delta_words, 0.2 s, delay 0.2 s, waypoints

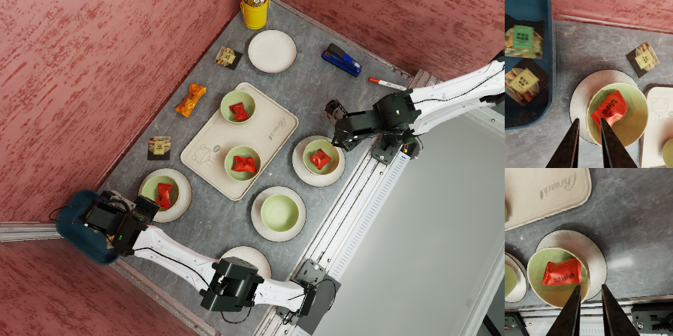R 271 827 259, -25 97 6, 75 16 64, 29. L -328 825 46, -24 91 34, 54 -16 82, 30. Camera 930, 0 98 20, 100 0 0

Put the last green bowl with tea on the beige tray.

R right 5 down 2 near 1 tipright 1 open 1 L left 1 up 4 away 3 tipaway 0 open 1
